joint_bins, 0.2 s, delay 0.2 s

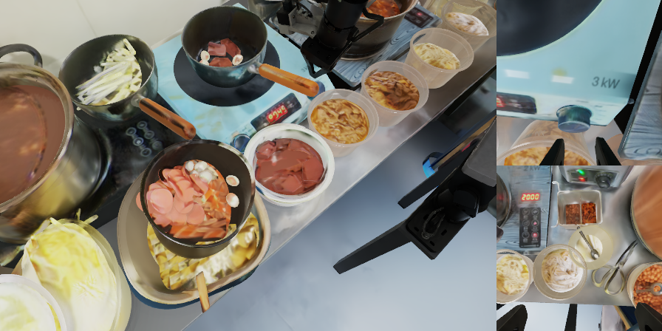R joints -13 75 98 -85 -6 -12, 267 -270 314, 46 2 -89, 1 -100 -1, 92. L joints 5 104 86 -63 6 -7, 374 250 125, 16 -7 -98, 19 -98 10, 28. Camera 111 665 591, 34 -29 -89, -64 -76 0

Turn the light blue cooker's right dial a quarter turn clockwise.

128 128 128 128 128 128 255 128 128 129 127 128 128 78
